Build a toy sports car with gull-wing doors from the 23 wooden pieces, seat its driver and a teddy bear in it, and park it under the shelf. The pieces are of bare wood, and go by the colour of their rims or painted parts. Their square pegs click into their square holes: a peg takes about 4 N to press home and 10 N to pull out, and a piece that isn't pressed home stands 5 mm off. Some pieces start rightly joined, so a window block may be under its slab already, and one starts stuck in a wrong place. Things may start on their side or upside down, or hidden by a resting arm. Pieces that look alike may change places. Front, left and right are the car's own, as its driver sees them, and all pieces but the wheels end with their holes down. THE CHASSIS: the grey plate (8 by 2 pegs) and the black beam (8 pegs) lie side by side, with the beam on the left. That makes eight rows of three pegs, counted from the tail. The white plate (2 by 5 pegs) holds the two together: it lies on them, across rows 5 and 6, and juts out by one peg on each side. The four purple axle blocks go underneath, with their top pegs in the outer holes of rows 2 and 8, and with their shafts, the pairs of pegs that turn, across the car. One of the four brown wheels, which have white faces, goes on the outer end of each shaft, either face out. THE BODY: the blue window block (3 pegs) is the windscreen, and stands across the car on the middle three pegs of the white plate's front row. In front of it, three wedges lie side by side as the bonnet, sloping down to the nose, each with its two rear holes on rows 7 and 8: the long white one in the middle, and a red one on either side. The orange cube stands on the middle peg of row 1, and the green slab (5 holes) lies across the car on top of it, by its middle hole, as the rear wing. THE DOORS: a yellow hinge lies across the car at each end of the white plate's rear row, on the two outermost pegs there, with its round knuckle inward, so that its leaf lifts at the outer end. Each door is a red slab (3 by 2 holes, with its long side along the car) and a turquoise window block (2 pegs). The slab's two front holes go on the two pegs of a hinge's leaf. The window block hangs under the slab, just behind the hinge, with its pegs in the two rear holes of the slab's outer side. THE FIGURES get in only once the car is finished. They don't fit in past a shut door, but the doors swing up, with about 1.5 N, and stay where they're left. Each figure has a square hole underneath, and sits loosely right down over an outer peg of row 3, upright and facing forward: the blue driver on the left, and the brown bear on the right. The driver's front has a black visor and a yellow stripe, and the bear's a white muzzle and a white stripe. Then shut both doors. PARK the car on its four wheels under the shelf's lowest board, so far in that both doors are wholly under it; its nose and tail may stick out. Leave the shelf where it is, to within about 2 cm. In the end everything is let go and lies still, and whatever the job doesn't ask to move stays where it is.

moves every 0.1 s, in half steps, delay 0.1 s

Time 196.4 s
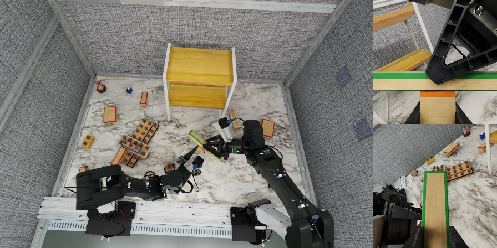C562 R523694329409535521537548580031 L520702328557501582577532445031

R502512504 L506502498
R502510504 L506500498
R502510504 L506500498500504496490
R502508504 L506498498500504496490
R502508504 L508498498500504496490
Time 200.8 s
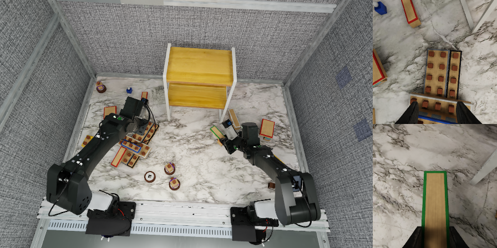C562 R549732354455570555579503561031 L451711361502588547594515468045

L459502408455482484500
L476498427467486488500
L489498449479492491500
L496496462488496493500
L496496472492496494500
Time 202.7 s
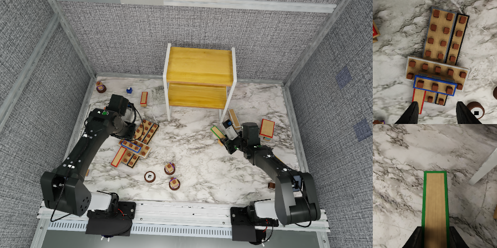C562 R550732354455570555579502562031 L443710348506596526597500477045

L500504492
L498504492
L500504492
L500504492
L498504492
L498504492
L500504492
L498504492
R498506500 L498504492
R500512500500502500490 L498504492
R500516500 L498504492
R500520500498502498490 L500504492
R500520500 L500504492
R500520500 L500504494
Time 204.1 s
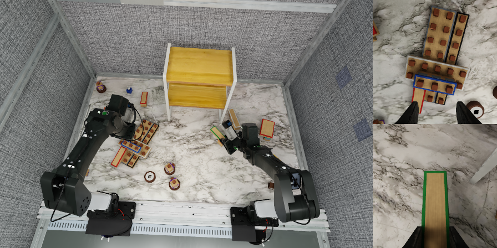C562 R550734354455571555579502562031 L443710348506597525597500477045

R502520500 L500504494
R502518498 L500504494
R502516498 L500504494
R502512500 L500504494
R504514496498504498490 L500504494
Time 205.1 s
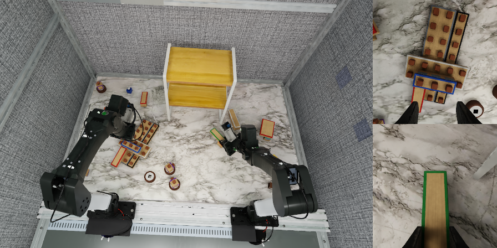C562 R550738354455571554579503562031 L443710348506597525597500478045

R509530477488504495490 L500504498
R509532477486504495490 L500504498
R509532477486504495490 L500504498
R500500500500500500490 L500504498
L500504498
L500504498
L500504498
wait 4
R500500500500500500540 L500500500500500500516
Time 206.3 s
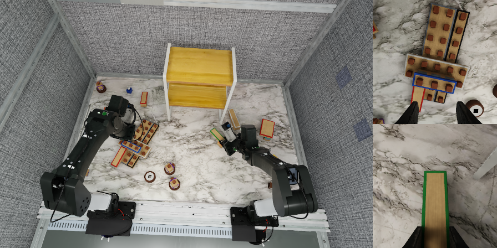C562 R550738354455571554579502562031 L443710347506597524597499478045

R500502500500500500540 L500500500500500500516
R500502500500500500540 L500500500500500500509
R500502500500500500517
R500502498500500500512
hold
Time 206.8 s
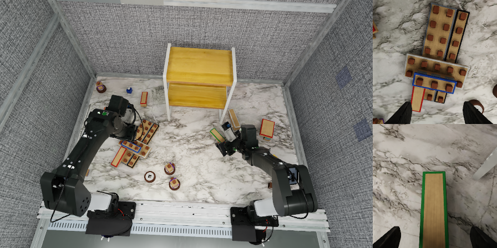C562 R550738354455571554579502562083 L443711347506597524597499478060

hold
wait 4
R504490494 L488502505504496500500
R507478490 L476504509508494500500
R515442477 L441510525518488499500
R522408469 L416510541528482500500
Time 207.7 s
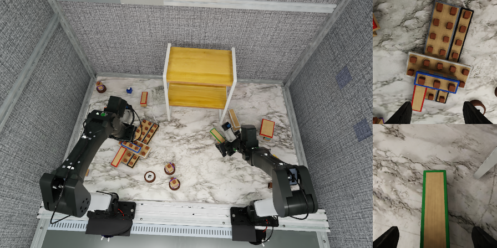C562 R551737353456572554579503561085 L440712347506597525598499481060

R468398496494488496500 L397510586540472508500
R409408525488478495500 L395508626549466515500
R356444534479470491500 L401502664557460519500
R345480523473474487500 L400504682557452523500
R350502506473482483500 L400500690559446521500
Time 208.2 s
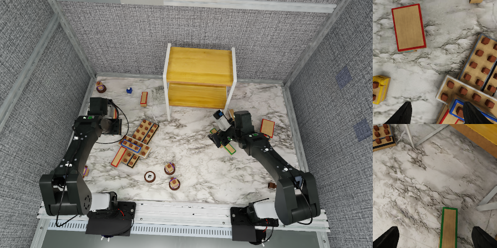C562 R535719358449572547569502572085 L422716362494589545600505503060

R352502500479486481500 L399492694563442521500
R351502490485488481500 L397476700569446516500
R351504482489488483500 L395462706573450514500
R354512468491488482500 L399462706569464510500
R355518458493490482500 L407470703563476509500
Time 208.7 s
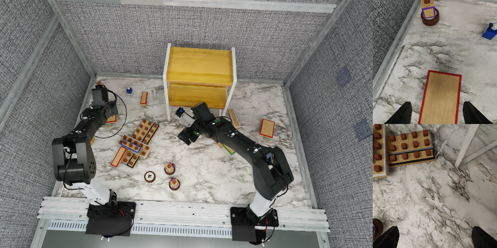C562 R499719356448580530555505583085 L405723394471573562594508534060

R359522446495490482500 L416484685552488507500
R362524438497490482500 L425496666546496505500
R378526435499492482500 L445508627534500506500
R392528434499494484500 L461516600526504505500
R429538456499498486500 L480512567518504505500
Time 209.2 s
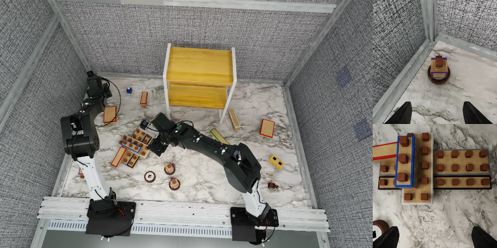C562 R467724343451584521543503590085 L390728423464557574590500543060

R457544476501502488500 L489506551514504505500
R484540499502506492500 L492496535512502505500
R495526512504508494500 L492490529510502505500
R495508514504506498500 L491490525510502505500
R495498514506506500500 L491492525508500506500
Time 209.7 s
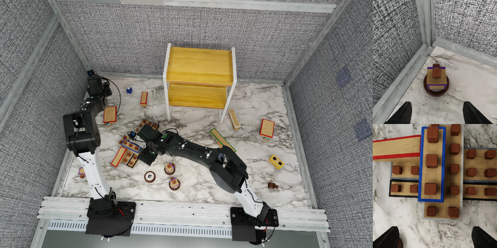C562 R459733336455587518541503591085 L389730428466554577591498542060

R495494514504504500500 L491494523508500506500
R497494514504504500500 L491496521508500506500
R497496512504504500500 L493500520506500506500
R497496510 L493500520506500506500
R497496510 L493500518506502506500
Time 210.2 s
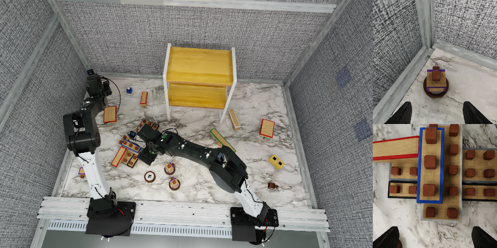C562 R459733337455587518541502591085 L389729428465553577591498542060

R497496512 L493500518506500506500
R499496512 L493500518506500506500
R497496510 L493500518506500506500
R496496508 L493500518506500506500
R496496508 L493500518506500504500
R496496508 L493500516504500504500
R496496508 L495498510
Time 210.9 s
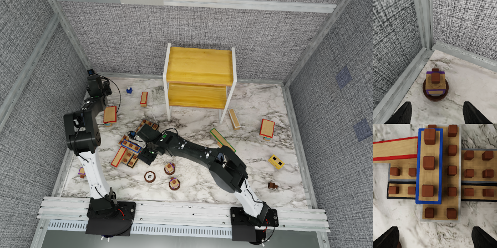C562 R459733337455587519542502591085 L389730429465552578591499542060

R496496508 L494494508
R498496506 L494494508
R500498504 L496494508
L496496506
L496498506
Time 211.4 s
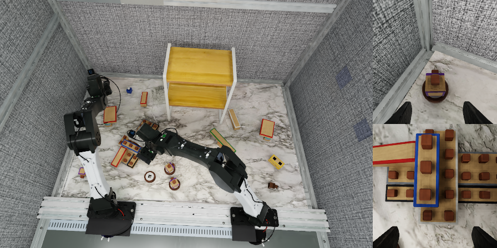C562 R459732338455587521543501590085 L389729430465552578591499541060

L496498506
L496498506
L496498504
L496498506
L496498504
L496500504
L496498504
L496500504
R498514502 L493510510
R496526506500502498500 L489520519
R491542511 L483534527
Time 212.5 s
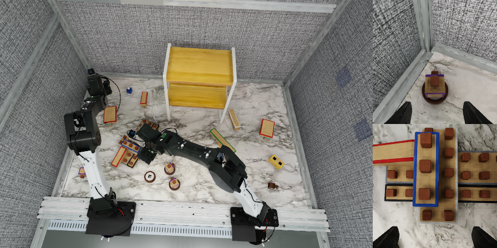C562 R459733338456587520543501590085 L389730431465551578591499541060

R485552513500504500500 L482544529502496502500
R481548515 L482544529
R479540513504502504500 L481538527
R479524513504500506500 L483524523
R481512513504500508500 L485512519
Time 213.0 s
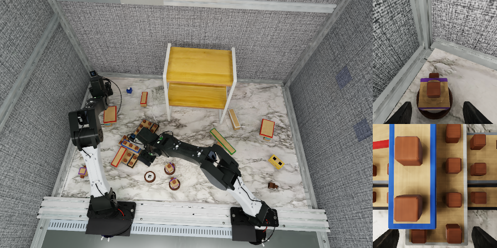C562 R458744339459589519544501590085 L386739436465552578591499542060

R482502509504500508500 L489502513
R486496507504500506500 L492498506
R490494505502500506500 L494498504
R492496504 L494500502
R492496504 L494500502
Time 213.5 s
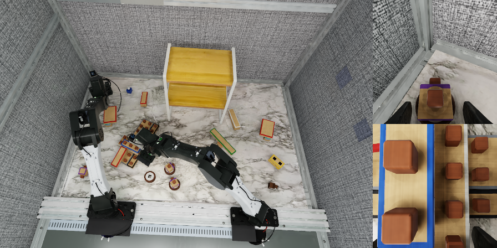C562 R457746340458588521545500590085 L385740438464551578591499542060

R492496502 L494500502
R492498502 L494500502
R492498502 L496500502
R492496502 L494500502
R494496502 L494500502
R492496502 L494500502
R492496502 L496502500
R492496500 L496502500
R494496502 L496502500
R494496502 L496504500
R494496502 L496504500
R494496500 L496502500
R494496500 L496502500
R494496500 L496504500
R494496502 L496504500
R494498502 L496504500
R494496502 L496504500
R494496500 L496502500
R494496500 L496502500
R494498500 L496500500
R494496502 L496498500
R494496502502500502460 L496498500500500500460
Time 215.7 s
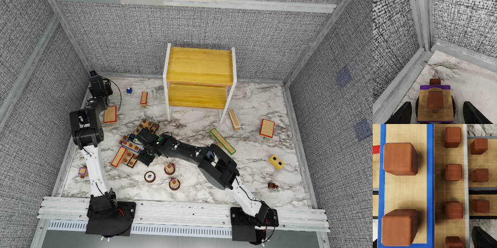C562 R456746340458588521545500589085 L385740438464551578591499542060

R494496502502500502460 L496498500500500500460
R494498502502500502460 L498500500500500500460
R494498502502500504460 L500500500500500500470
R494498502502500502460 L502500500500500500470
R494498502502500502460 L502500500500500500470
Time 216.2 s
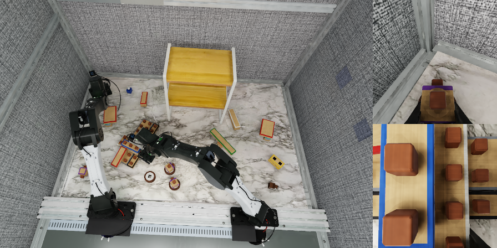C562 R456746340458588521545500589063 L384740438464550578590499543031

R494498502
R494496502
R494496502
R494498502
R496498502
R496498502
R494498502
R496498502
R496498502
R496498502
R496498502
R496498502
R496498502
R496498502
R496498502
R496498502
R496498502
R496498502
R496498502
R496498502
R496498502
R496498502
R496498502
R496498502
R496498502
R481460511507500512490
R467424518511500519490
R469396518511500519490 L500488500
R471368514511498519490 L500474500
R490340499503500518490 L500438500
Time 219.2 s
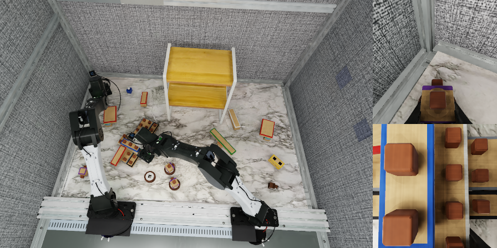C562 R455744342457588523545499589063 L384740438463550578590499543031

R515326481495502516490 L500400500
R550324457485508515490 L531366476502506500490
R573324442477512517490 L562334455508514502490
R586340429471514520490 L592332425514522503490
R600370418467514516490 L619352411516528503490
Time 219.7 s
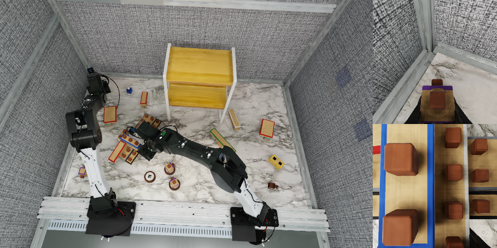C562 R461726337457588520550505587063 L387729433465553577591500542031

R608400416461518512490 L629394399516534501490
R611418414459522510490 L624424395516536501490
R612418420453534513490 L620436391518542501490
R612412428449544515490 L620430393522546501490
R599406448449558519490 L626422397530556500490
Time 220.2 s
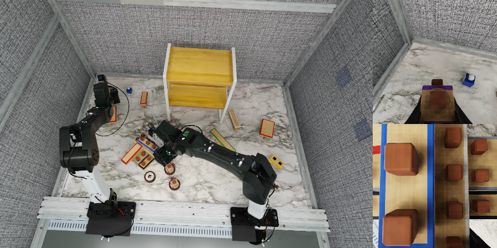C562 R482714324458590508563523574063 L411718409481550584597499523031

R590408463449566519490 L633420399534562500490
R575416478449572519490 L637424398538570500490
R565424484449574517490 L641428398538576500490
R558426495449576517490 L644430396542584502490
R552422501451578519490 L648430392544588504490
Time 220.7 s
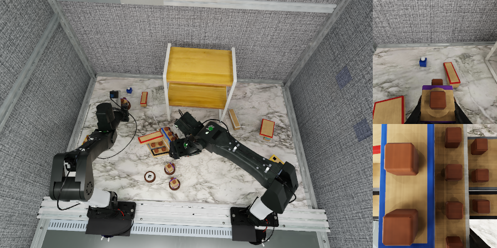C562 R497704323455589504586542530063 L434711387515538591599497485031

R547410511455580523490 L654436389548590505490
R541400518461580524490 L660442387548590505490
R539398520463580526490 L667452403550586505490
R541400518461580524490 L672460414548580503490
R547412511457580522490 L675472442546568501490
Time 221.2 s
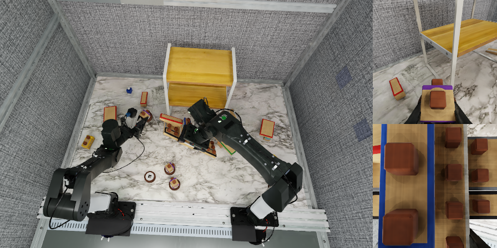C562 R505696332452588507583547471063 L463706369559520578579507438031

R552420507455582521490 L672490462538556500490
R550434501455576519490 L657494473532542498490
R550440497455572517490 L643474482534532492490
R540446492461558516490 L608440496532518490490
R533454488467548514490 L581426508524506491490
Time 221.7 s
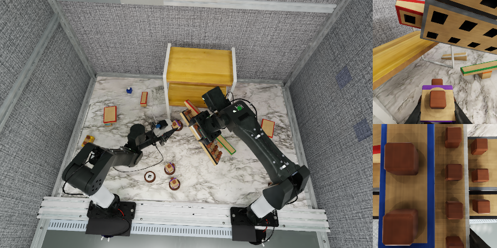C562 R513687339451586513552541425063 L496712360583512554552517416031

R521466481475532511490 L547430511518500493490
R515474477478520509490 L527448511510498495490
R509476475484510509490 L510474505
R507474478490504509490 L506484502
R507474478492500506490 L506482500
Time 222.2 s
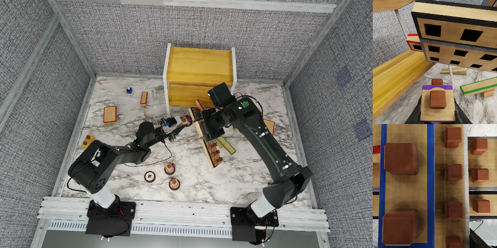C562 R516685340451586514535534413063 L504705362584505554551522417031

R507474478494498506490 L506480498
R507474478494498506490 L506478498
R507476476494498506490 L506478498
R507476476494498506490 L506478498
R507476478494498506490 L506478498
R507476476494498506490 L506478498
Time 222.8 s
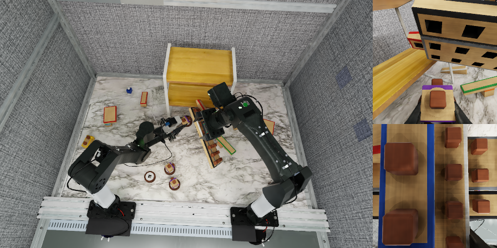C562 R516685340451586514534534412063 L504705362584506554552522417031

R507476476494498506490 L506478498
R507476478496498506490 L504482496
R507476478496498506490 L502484496
R507476478496498506490 L500488496
R507476478496498506490 L500490498
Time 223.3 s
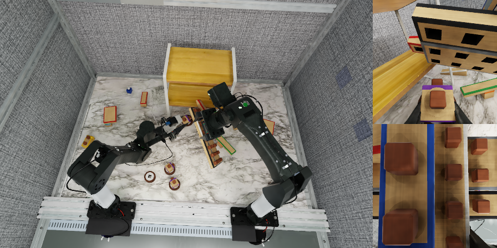C562 R516685340451586514534533412063 L505704362584505554551522417031

R507476478496496506490 L500488498
R507476478496496506490 L500488498
R507476478496496506490 L500488498
R505476480498496506490 L500488498
R505476482498496506490 L500488498
R505476482498496506490 L500488498
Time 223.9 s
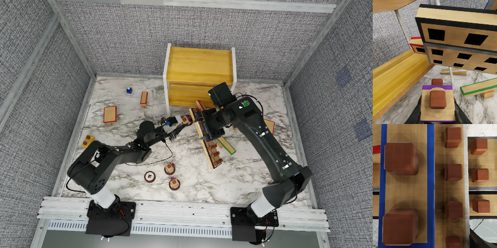C562 R516685340450586512534532412063 L505703362584505554551522417031

R505476482498498506490 L500492498
R505478482 L500496500
R505478482
R505478482
R505478482
R505478482
R505478482
R505478484
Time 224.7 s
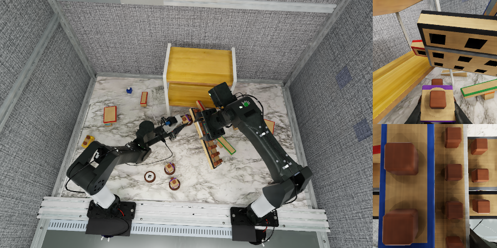C562 R516685339450586512534532411063 L505703362584505554551523417031

R503480486
R503480488
R503480490
R503480490
R503480490
R503480490
R503482490
R503482490
R504486492
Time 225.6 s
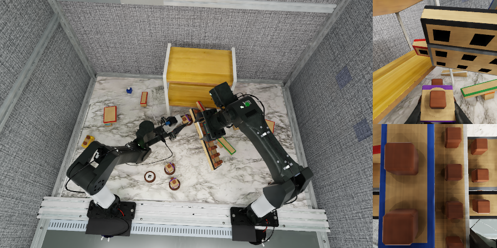C562 R517684338449585511534531411063 L505703362584505554551523417031

R504488492
R502488494
R502488494
R502488494
R502488494
R502488494
R502488494
R502492496
R502496498
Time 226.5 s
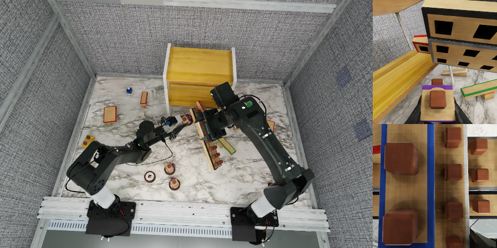C562 R517682338448585511533532411063 L505703362584505554551523417031

hold
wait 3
L512494503
L537484510
L547482513498502500490
L537500510494500502490
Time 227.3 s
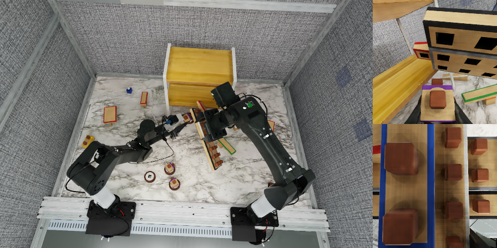C562 R517682337448585511534532412063 L508698363585501553551525417031

L515532509488498507490
R496504498 L506542506486498507490
R496504498 L504542504488498507490
R496504498 L504542504488498507490
R496504498 L504542504488498507490
R496504498 L504542504488498507490
R498504498 L504542504488498507490
R498504498 L504542504488500507490
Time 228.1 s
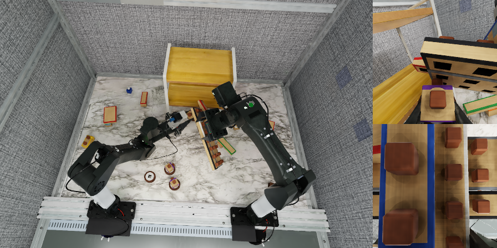C562 R518681338448585512533533411063 L511695363585500553551525418031

R498504498 L504536502488500507490
R498504498 L500522502492500504490
R498504500 L500512500
L500508500
L500508500
